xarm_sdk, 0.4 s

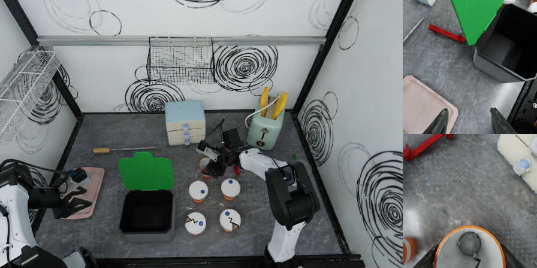R 375 -94 72, 27 58 -77, 90 -43 0, 65. L 188 310 195, 34 -54 -77, -84 -54 0, 49. Camera -132 -48 895, 63 -2 -77, -2 -100 1
right.set_servo_cartesian([374.5, -94.4, 71.9, -179.7, -40.0, 64.2])
right.set_gripper_position(621)
left.set_servo_cartesian([187.6, 309.9, 195.2, -179.8, -39.7, -57.6])
left.set_gripper_position(465)

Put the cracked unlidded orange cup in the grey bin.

right.set_servo_cartesian([372.9, -93.6, 139.4, -179.7, -40.0, 64.2])
right.set_gripper_position(475)
left.set_servo_cartesian([187.6, 309.9, 195.1, -179.8, -39.7, -57.6])
left.set_gripper_position(475)
